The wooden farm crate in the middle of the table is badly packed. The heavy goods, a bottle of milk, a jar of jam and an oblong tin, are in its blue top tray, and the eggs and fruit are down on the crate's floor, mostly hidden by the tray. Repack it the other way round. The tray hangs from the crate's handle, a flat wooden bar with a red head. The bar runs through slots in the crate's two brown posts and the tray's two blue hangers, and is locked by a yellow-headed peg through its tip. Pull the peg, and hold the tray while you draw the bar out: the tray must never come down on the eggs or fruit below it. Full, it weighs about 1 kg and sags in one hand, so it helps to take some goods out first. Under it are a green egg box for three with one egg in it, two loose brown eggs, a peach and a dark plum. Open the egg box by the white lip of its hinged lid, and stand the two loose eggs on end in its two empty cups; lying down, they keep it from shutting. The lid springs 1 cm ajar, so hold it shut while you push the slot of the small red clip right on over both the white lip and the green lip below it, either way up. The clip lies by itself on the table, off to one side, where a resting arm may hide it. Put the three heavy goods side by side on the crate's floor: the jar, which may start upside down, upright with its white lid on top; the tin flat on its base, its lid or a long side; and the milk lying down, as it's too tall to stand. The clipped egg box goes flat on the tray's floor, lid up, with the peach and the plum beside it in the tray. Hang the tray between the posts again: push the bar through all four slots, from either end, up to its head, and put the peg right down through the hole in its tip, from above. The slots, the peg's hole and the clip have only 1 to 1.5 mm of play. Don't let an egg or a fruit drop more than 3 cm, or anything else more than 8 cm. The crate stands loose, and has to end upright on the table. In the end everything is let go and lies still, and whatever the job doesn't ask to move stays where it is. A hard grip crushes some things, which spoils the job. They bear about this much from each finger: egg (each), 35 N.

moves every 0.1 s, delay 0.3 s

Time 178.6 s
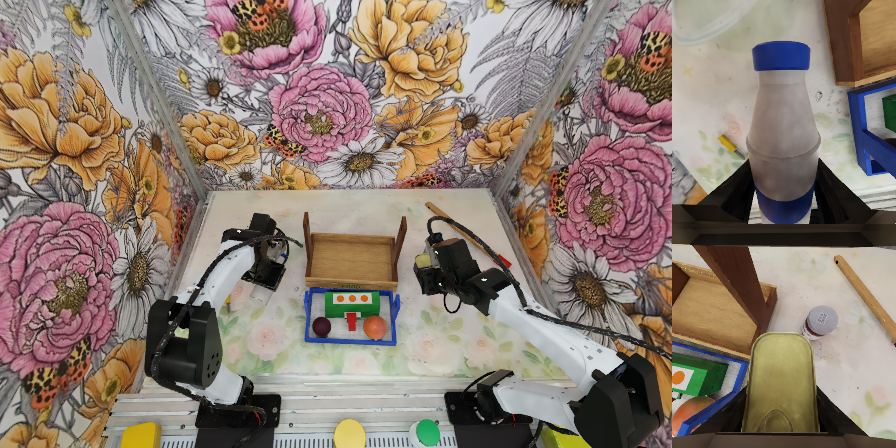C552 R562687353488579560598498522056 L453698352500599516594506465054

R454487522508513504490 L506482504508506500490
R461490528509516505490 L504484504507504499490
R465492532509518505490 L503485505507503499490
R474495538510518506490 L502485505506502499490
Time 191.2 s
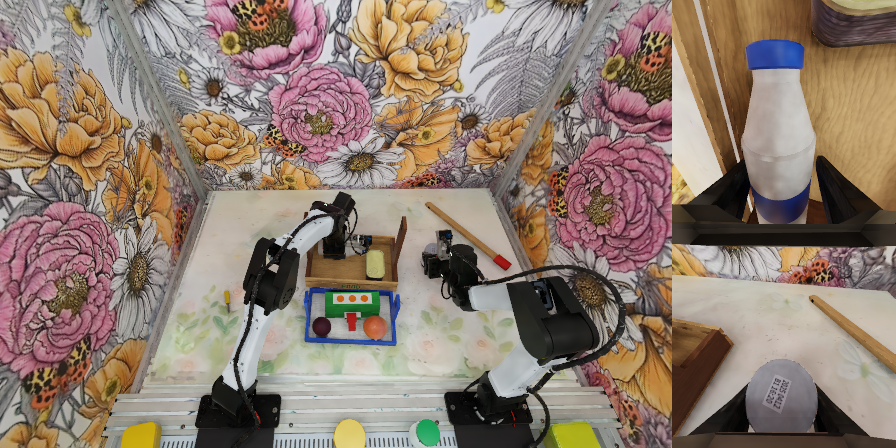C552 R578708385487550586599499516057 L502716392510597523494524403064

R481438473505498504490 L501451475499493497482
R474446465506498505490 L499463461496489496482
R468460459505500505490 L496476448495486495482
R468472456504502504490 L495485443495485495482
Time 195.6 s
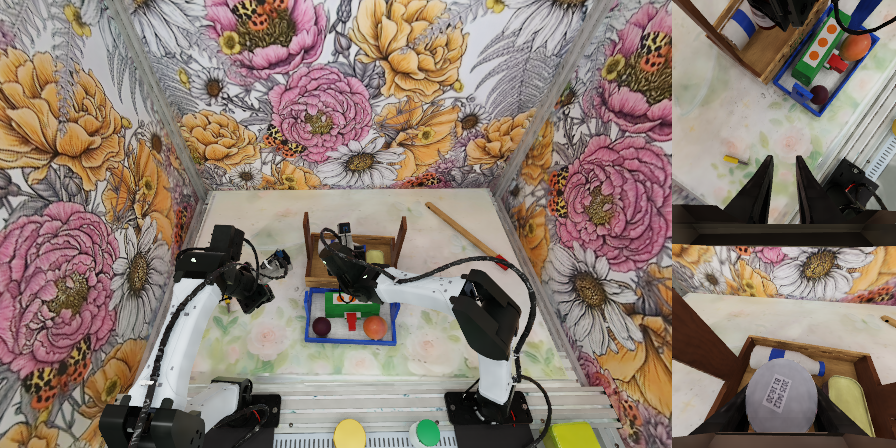C552 R505689377490549587599499512057 L460676332535590525558500419024

R500502500
R500502500
hold
R499502499
R500511500
R500521500
R499527500
R497530501
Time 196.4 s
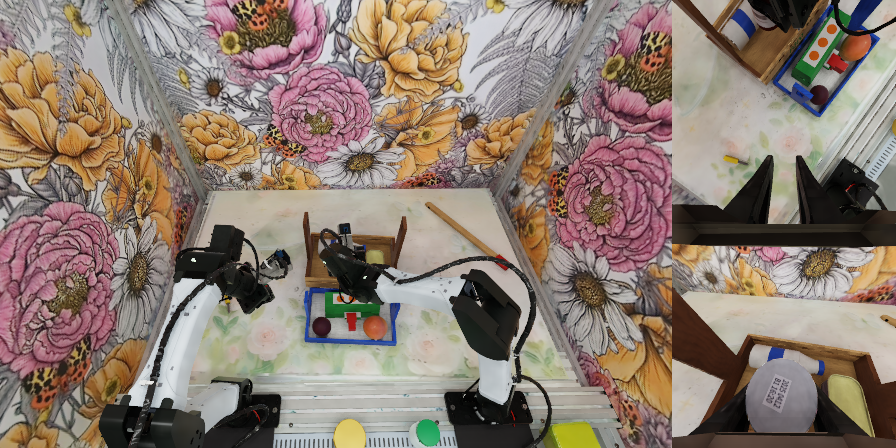C552 R506690376490549586599499512057 L460676332535590525558500419024

R496531503
R496533503
R497533502
R497530501
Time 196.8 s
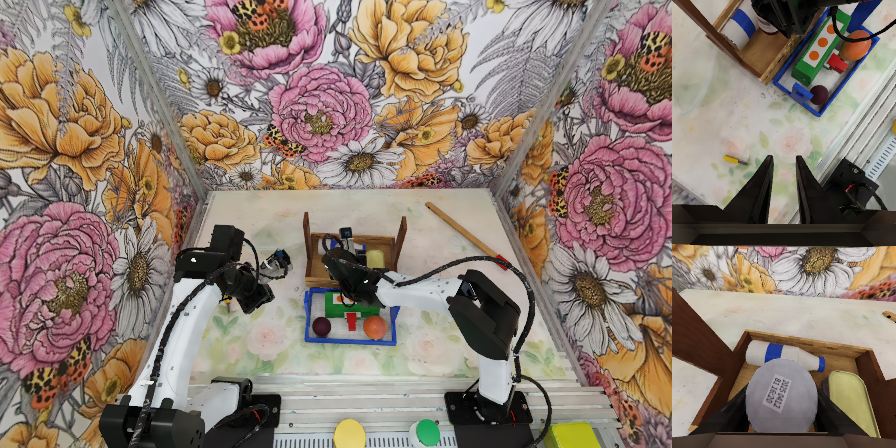C552 R506693376490549587599499512057 L460676332535590525558500419024

R497525502
R497523502
R497520502
R497520501
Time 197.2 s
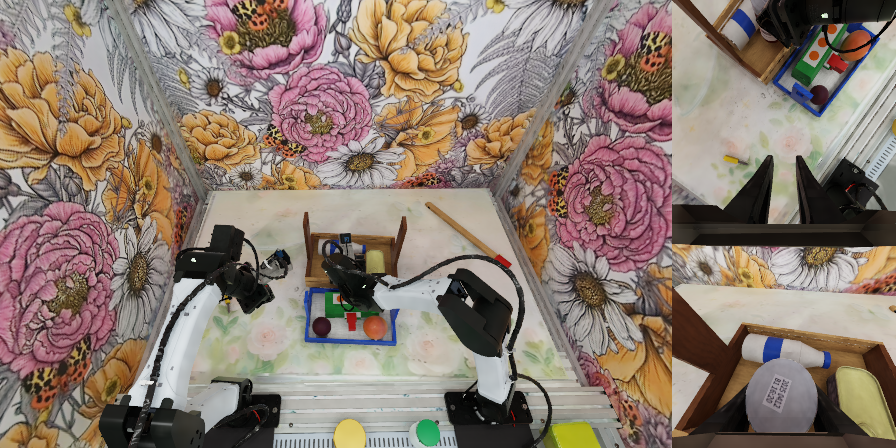C552 R506699376490549587599499512057 L460676332535590525558500419024

R498519500498499498490
R499518500498499498490
R499518500498499497490
R498518500498499497490
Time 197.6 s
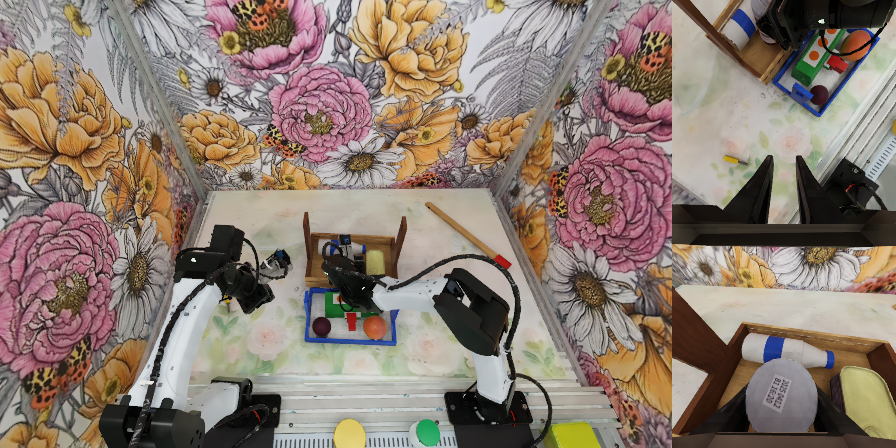C552 R506701376489548587599500512057 L460676332535590525558500419024

R498517500498499498490
R499515500498499498490
R499509500
R498503499
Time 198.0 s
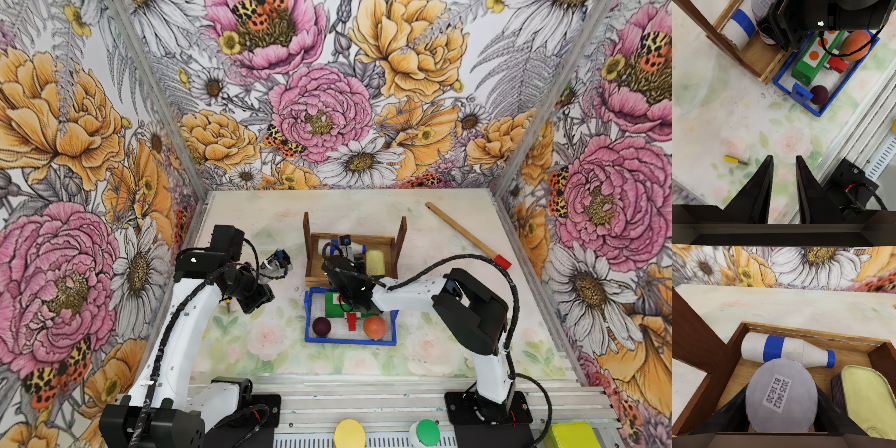C552 R506702376489548587599500512057 L460676332535590525558500419024

hold
hold
hold
hold
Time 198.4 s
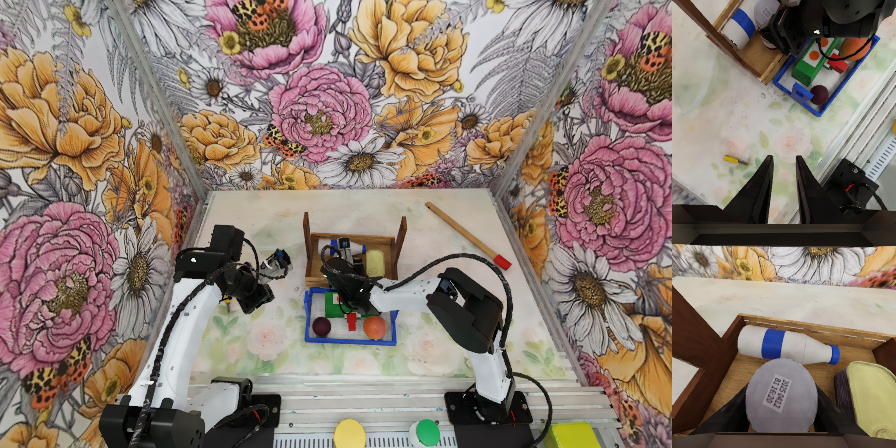C552 R505705376490550586599499513057 L460676332535590525558500419024

hold
R501501500499500499515
R501501500499500499515
R502484494499500499512
R504470486
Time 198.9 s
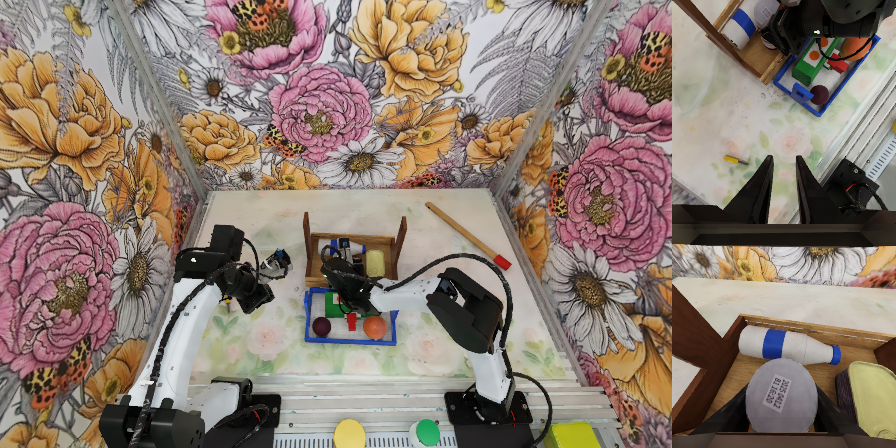C552 R505705376489550586599499513057 L460676332535590525558500419024

R518458479497499497491
R530447474496499497491
R546451468494498496482 L513505495500504500500
R558467463490497493487 L526511490500509500500
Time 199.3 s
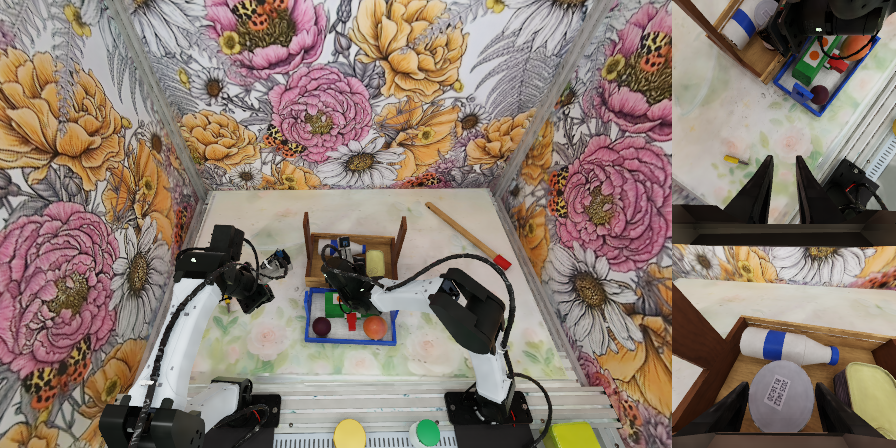C552 R505704376489549586599499513071 L460676332535590525558500419024

R568488463486495490493 L537515486500513500500
R573499467484493488500 L539513486501513500500
R579508472482492487500 L538512489502511499500
R579512474481489487500 L537512491503510499500
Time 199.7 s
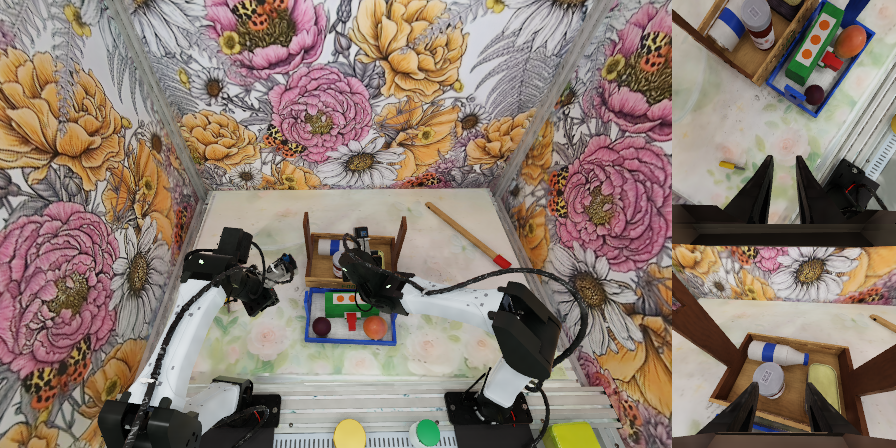C552 R514682369485547587599504515051 L463678331535591522554499416024

R578519479480487487500 L537514492503510499500
R577525482479485487500 L538515493503510499500
R574532488477483488500 L539516494502510499500
R571537491475480489500 L539518495502510499500
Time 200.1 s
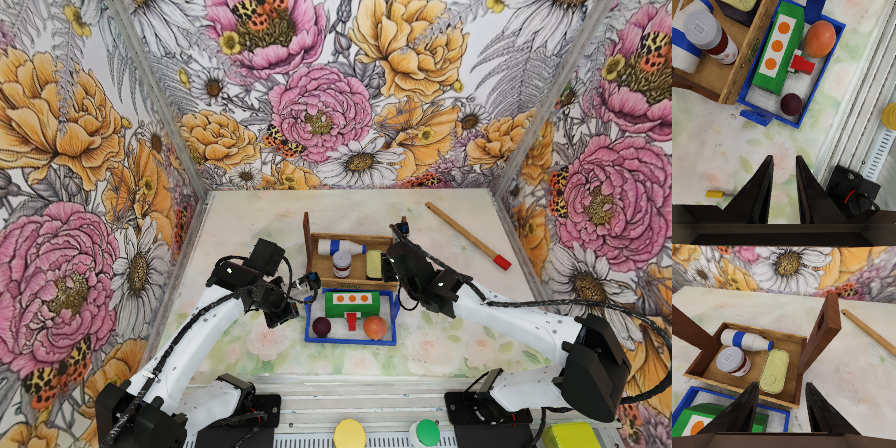C552 R542676364486556582599500517051 L477684324538591514537498407024

R567539494474478490500 L540519497502510498500
R562538495474476492500 L540519497502511498500
R557534500475476494500 L541519498502511497500
R555528503478476497500 L541519498502512497500
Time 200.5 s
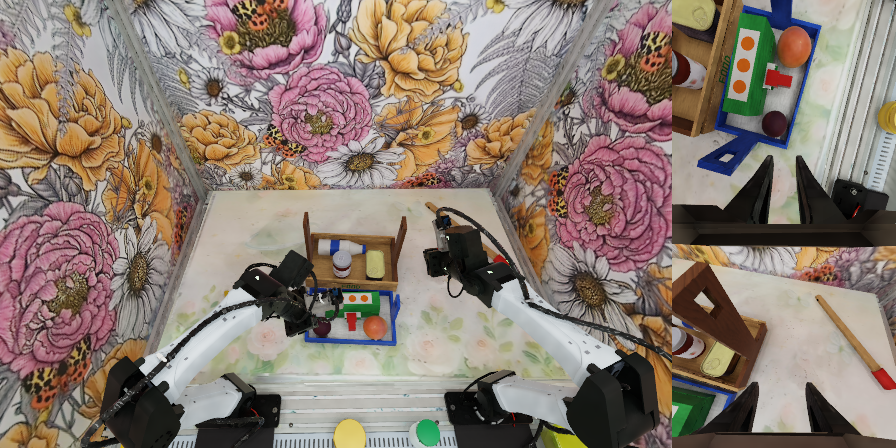C552 R572680367491569572598492520051 L489691320539592508523499403024

R554527504480477498500 L538517498502511497500
R553529503481478499500 L536516498502511496500
R552531503480479500500 L531512498502509496500
R553532503480480500500 L527509499502509496500
